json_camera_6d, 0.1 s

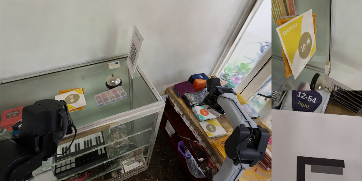R 488 99 831, 51 36 78, 61 49 -62, 81. L -254 61 481, -24 -35 90, -10 -92 -38, 44. Camera 862, 0 -69 -73
{"right": {"position": [0.488, 0.099, 0.831], "rotation": [0.612, -0.790, -0.032, 0.605, 0.494, -0.624], "gripper": 0.081}, "left": {"position": [-0.254, 0.061, 0.481], "rotation": [-0.967, 0.178, -0.183, -0.096, -0.918, -0.385], "gripper": 0.044}}

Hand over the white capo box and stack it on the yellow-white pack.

{"right": {"position": [0.485, 0.098, 0.830], "rotation": [0.608, -0.793, -0.034, 0.609, 0.493, -0.621], "gripper": 0.040}, "left": {"position": [-0.254, 0.061, 0.481], "rotation": [-0.967, 0.177, -0.184, -0.095, -0.919, -0.383], "gripper": 0.044}}
